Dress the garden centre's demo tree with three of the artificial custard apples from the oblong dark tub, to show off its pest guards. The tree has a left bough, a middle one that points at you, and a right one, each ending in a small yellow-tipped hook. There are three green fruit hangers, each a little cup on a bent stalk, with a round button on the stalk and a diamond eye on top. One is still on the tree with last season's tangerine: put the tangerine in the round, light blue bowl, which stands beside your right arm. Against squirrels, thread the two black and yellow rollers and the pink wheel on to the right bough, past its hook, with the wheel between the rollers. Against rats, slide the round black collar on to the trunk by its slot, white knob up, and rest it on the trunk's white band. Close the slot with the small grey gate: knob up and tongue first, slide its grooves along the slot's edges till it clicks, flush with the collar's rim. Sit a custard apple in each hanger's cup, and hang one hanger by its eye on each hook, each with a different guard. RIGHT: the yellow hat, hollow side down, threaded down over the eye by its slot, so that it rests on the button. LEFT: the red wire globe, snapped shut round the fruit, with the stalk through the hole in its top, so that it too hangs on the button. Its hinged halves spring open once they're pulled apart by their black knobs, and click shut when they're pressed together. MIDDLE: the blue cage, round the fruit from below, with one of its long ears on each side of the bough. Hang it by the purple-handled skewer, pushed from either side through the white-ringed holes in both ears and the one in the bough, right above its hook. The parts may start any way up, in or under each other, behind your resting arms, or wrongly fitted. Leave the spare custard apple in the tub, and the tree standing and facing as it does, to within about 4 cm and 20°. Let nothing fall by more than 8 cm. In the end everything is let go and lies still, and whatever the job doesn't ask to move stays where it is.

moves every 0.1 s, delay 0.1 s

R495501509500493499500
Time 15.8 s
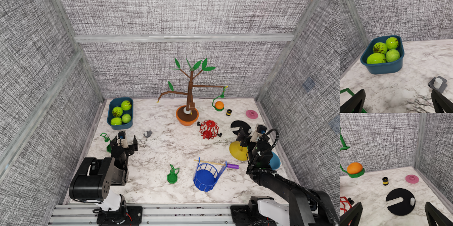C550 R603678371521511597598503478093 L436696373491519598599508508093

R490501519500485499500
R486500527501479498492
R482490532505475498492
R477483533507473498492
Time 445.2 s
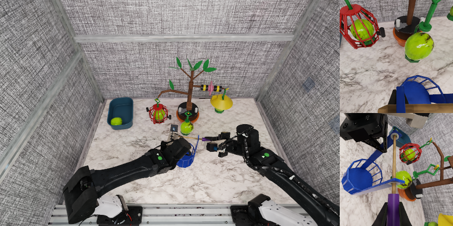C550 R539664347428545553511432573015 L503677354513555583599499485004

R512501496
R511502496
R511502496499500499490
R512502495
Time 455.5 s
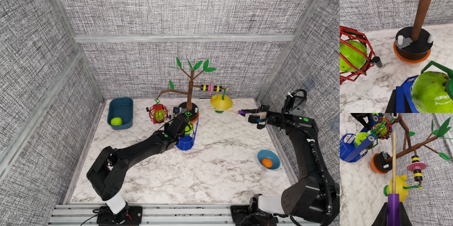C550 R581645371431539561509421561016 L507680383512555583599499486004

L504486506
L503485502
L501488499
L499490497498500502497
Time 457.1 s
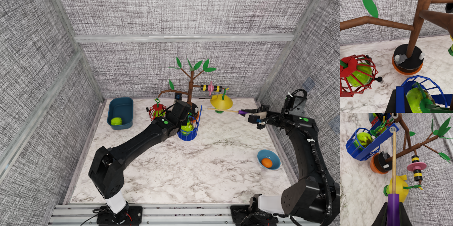C550 R581645371431539561509421561016 L509661386513554583599498485004

L498490494
L498494495
L498497495
L498497495
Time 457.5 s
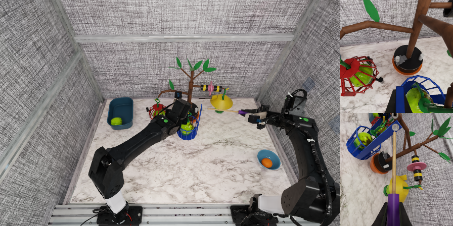C550 R581645371431539561509421561016 L509659386513554583599498485004

L499496495
L499496495
L499496495
L499496495
L499496495
L499496495
L498496496
L498495496
L498495496
L499495496
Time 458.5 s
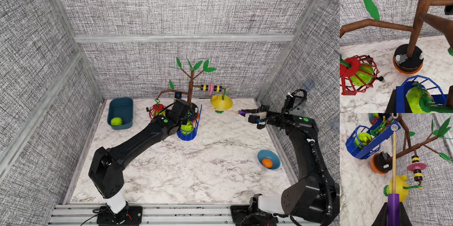C550 R581645371431539561509421561016 L508660386513555583599499485004

L499494497
L498494497
L498494497
L498495497
L498495497
L498495497
L498495497
L499494497
L498495497
L498495498
L498494498
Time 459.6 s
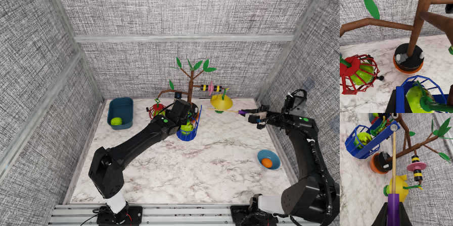C550 R581645371431539561509421561016 L508660385513555582599499485004

L498494498
R498500500 L498494498
R496500501 L498494498
R494500501499500500490 L498494498
R492500501 L498494498
R492501501 L498494498
R493501502498501500490 L498493498
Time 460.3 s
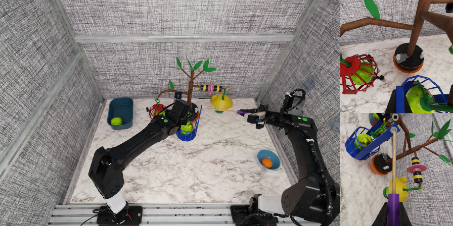C550 R578645372430538560509421561016 L508660385512556582599499486004

R494501502497502499490 L499494499
R494501502497502499490 L499496499
R496501502498502499490 L500498500
R499502502
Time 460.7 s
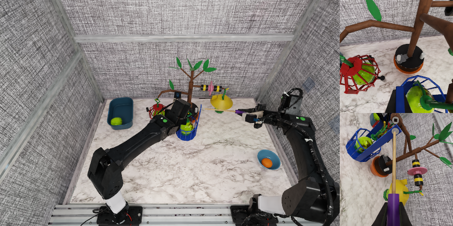C550 R577644372429539559508422562016 L508659385512555583599499486004

R500502502
R500502502
R500502502
R500502502
R500502501
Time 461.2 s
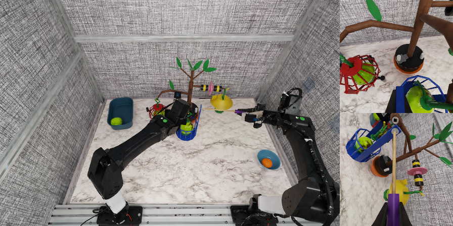C550 R576644372430539559509422562016 L508659385512555583599499486004

R500502501
hold
hold
hold
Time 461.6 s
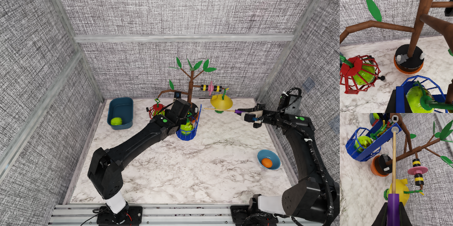C550 R576645372430540560509422562016 L508658385512555583599499486004

R499501500 L500499499
R498501500 L500498498
R497501500 L500498497
R497501500499500500490 L500498497
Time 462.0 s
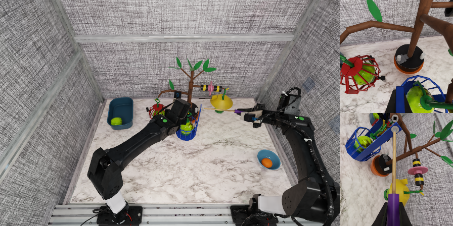C550 R576645373431540560509422562016 L508658385512555583599499486004

R497501500 L500499498
R497501500
hold
hold
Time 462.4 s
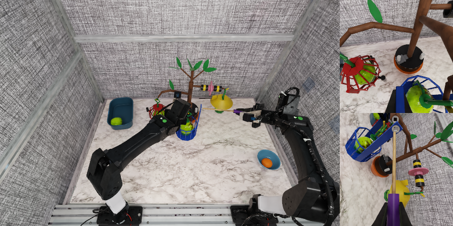C550 R575645373430541559509423563016 L507657384512554583599499486004

hold
hold
R499500500499500500490
R498500500
R497500500499500501490
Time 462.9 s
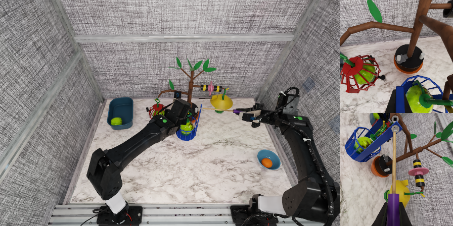C550 R575645373431541559509423563016 L508657384512554583599499486004

R497500500
R496499500498501501490
R496500500
R496500500
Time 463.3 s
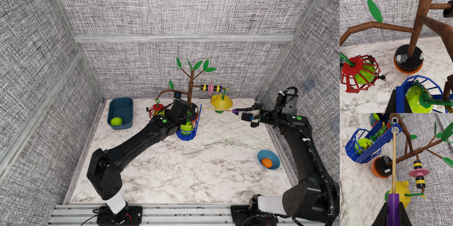C550 R574645373430541559509424564016 L508657384512554583599499486004

R497499501
R496499501
R496499501
R494499501499500500490
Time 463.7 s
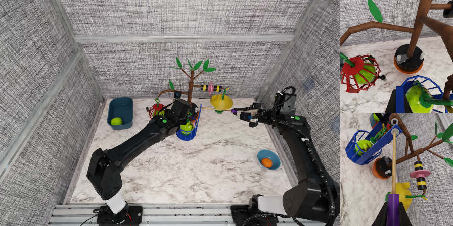C550 R572645373430541558510425565016 L507657384512554583599499486004

R494500501
R493500501
R492500501
R492500501499500500490
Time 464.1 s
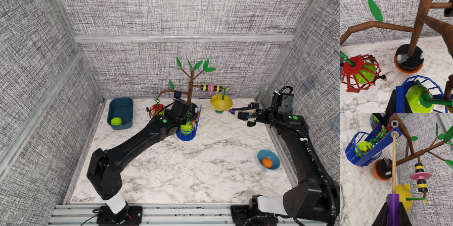C550 R569645373430542558510425566016 L507658384512555583599499486004

R492500501
R493500501
R492500501498501500490
R492500501
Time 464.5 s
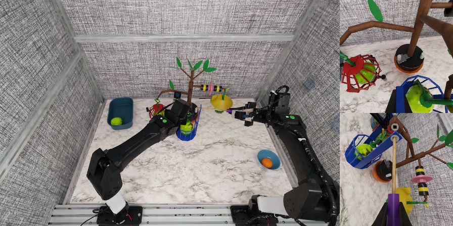C550 R567645374430542557510426566016 L507658384512555583599499486004

R492500501
R495500501
R498500501
hold
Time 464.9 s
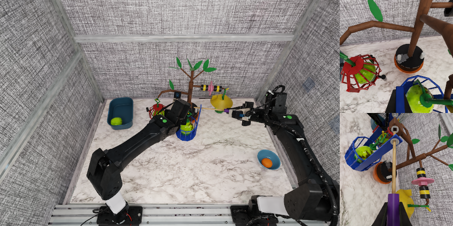C550 R565645374430543557510427567016 L507658384512555583599499486004

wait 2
R499500501
R498500501
R496500501
R496500501
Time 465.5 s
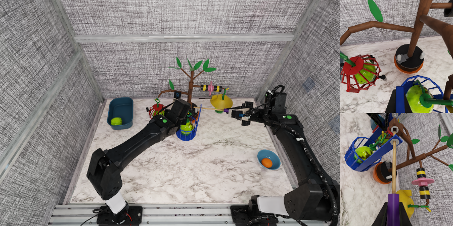C550 R564645374430543557510427567016 L507658384512555583599499486004

R496500501
R496500500
R496500500
R496500501
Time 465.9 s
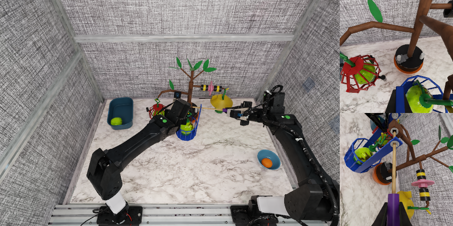C550 R563645374430543557510427567016 L507657384512554583599499486004

R495500501
R494501501
R493501501499500500490
R493501501
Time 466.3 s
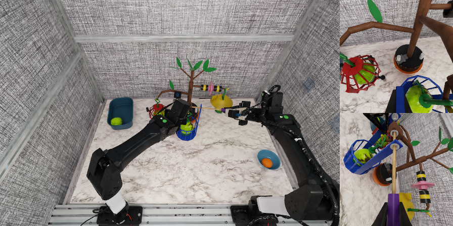C550 R561644374430543557510427567016 L508657384512554583599499486004

R491501501
R491501502
R491501502
R491501502
